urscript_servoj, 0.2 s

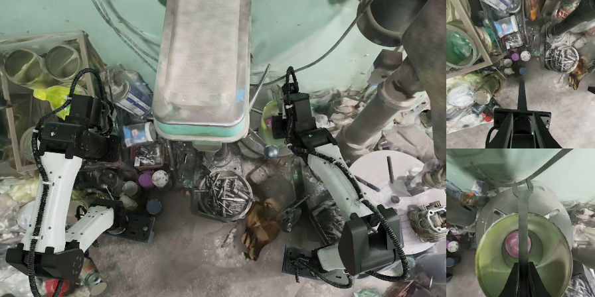R joints 29 90 68 -28 6 7, 381 -123 147, 60 21 -77, 33 -94 1, 11. L joints 5 57 67 -86 0 0, 167 324 196, 24 2 -97, 9 -100 0, 23. Camera -70 -34 1041, 34 7 -94, 20 -98 0
servoj([0.4987, 1.5764, 1.1789, -0.4884, 0.1001, 0.1186]) # right
rq_move(226) # right
servoj([0.0802, 1.0030, 1.1647, -1.4928, 0.0004, -0.0042]) # left
rq_move(191) # left

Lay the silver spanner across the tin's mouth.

servoj([0.5004, 1.5803, 1.1859, -0.5023, 0.0933, 0.1167]) # right
rq_move(255) # right
